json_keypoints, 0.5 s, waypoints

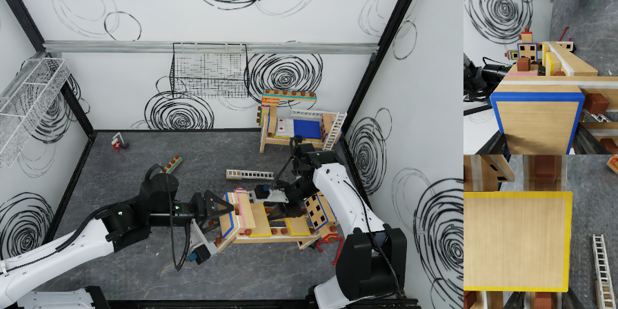R 237 -169 191, -10 61 -79, 99 16 1, 32. L 182 -41 282, 18 -91 -38, -5 38 -92, 64. Camera -131 -49 897, 64 -2 -77, -1 -100 1
{"right": {"points": [248.1, -241.7, 285.3, 211.0, -172.9, 190.6, 262.1, -164.3, 191.0]}, "left": {"points": [161.2, 67.5, 327.7, 180.1, -25.4, 243.1, 184.7, -57.2, 320.2]}}

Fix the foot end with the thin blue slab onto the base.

{"right": {"points": [248.1, -241.0, 285.5, 226.5, -168.8, 191.5, 246.2, -165.5, 191.7]}, "left": {"points": [165.0, 61.6, 327.2, 184.8, -39.6, 262.2, 187.4, -55.4, 301.3]}}
